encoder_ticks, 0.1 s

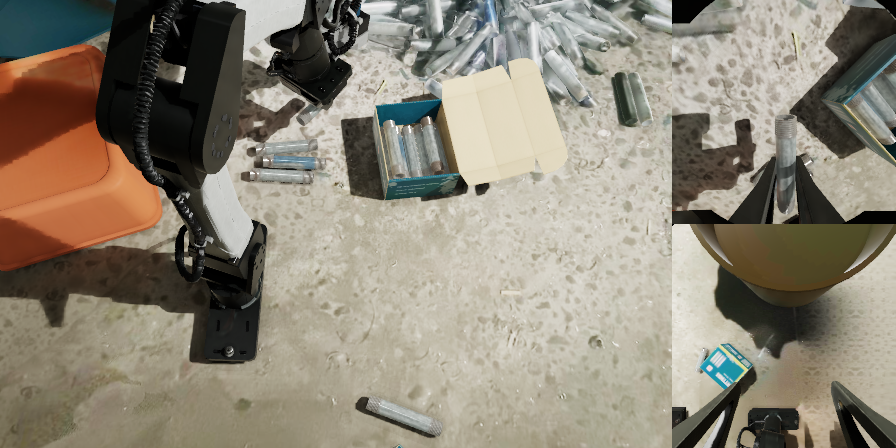R joints -12 78 97 -84 -6 -12, 277 -273 307, 44 0 -90, 1 -100 0, 94. L joints 73 91 60 -50 6 20, 110 515 84, 16 13 -98, 78 -62 4, 19. Camera 145 1 750, -1 42 -91, 100 3 0
1909,2934,3154,1094,1985,1914,94,2874,3078,2732,1481,2119,2279,19

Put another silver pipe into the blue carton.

1909,2934,3154,1094,1985,1914,94,2785,3042,2762,1445,2059,2063,7
